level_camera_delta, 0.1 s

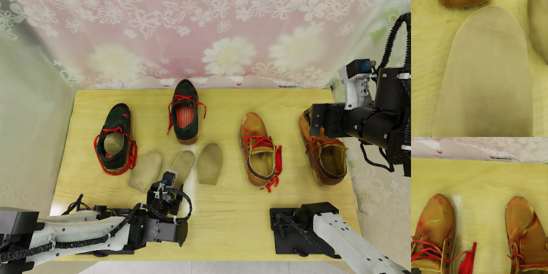R 289 448 199, -4 83 56, 100 0 6, 94. L -106 707 57, 25 64 72, 95 0 -33, 56. Camera 720, 0 95 30, 100 0 0

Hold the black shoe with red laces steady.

R500500500500500500500 L499498500500500501459
